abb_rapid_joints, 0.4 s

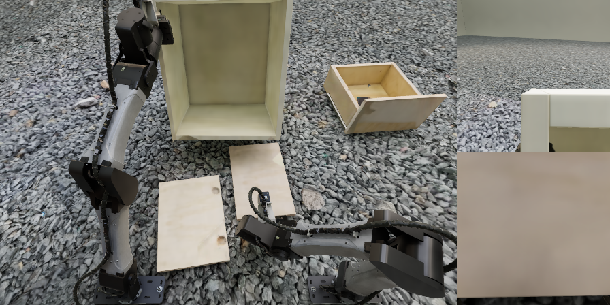R joints 66 87 36 -19 34 55, 198 -91 20, 62 4 -78, 8 -100 2, 92. L joints -13 125 142 -12 -12 1, 617 210 483, 100 0 8, -1 -100 1, 13. Camera -84 7 828, 57 1 -82, 0 -100 -2
T_ROB_R: MoveAbsJ [66.4,86.9,36.1,-19.3,34.1,55.1], vmax, fine, tool0;
T_ROB_R: g_MoveTo 92.2;
T_ROB_L: MoveAbsJ [-12.7,124.7,141.9,-12.3,-12.2,0.6], vmax, fine, tool0;
T_ROB_L: g_MoveTo 12.8;

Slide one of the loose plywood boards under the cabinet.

T_ROB_R: MoveAbsJ [58.4,88.8,38.5,-8.4,31.2,45.4], vmax, fine, tool0;
T_ROB_R: g_MoveTo 93.0;
T_ROB_L: g_MoveTo 0.0;
